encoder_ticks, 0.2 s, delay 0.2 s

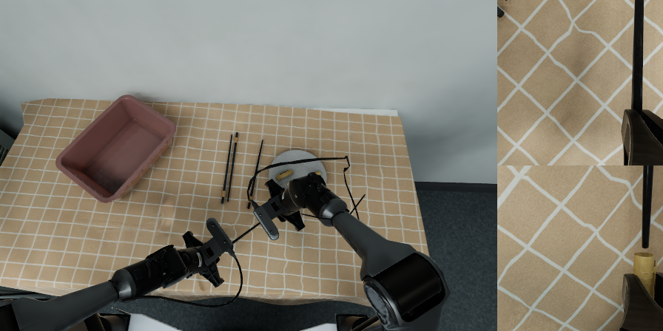R joints 26 102 -62 11 46 -105, 295 -113 58, 8 20 -98, 81 56 18, 16. L joints -53 86 -40 2 26 -4, 177 48 58, 22 -30 -93, -80 -59 0, 5. Camera 66 -38 874, 41 0 -91, 0 -100 0
2348,3209,1346,2169,2573,857,16,1441,3025,1594,2071,2347,2000,5

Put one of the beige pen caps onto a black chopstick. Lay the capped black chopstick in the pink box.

2366,3209,1348,2169,2573,857,1,1441,3025,1594,2071,2347,2000,0
